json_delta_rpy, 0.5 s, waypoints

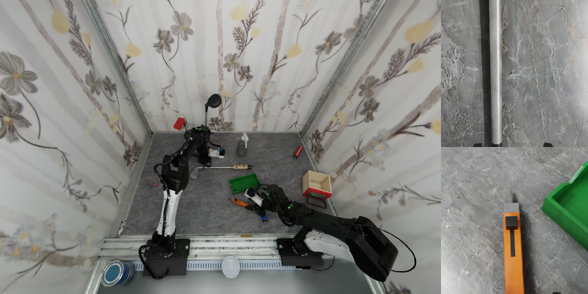R 190 -89 60, 32 67 -67, 90 -44 -1, 45. L 425 128 83, -8 -24 -97, -100 0 8, 37. Camera -112 73 897, 63 -2 -78, -1 -100 1

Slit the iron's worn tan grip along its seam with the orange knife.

{"right": {"position": {"x": 17.7, "y": 38.2, "z": -25.1}, "rotation": {"roll": 1.8, "pitch": -1.5, "yaw": 0.8}}, "left": {"position": {"x": 14.7, "y": -19.2, "z": -37.4}, "rotation": {"roll": -1.0, "pitch": -4.6, "yaw": 1.5}}}
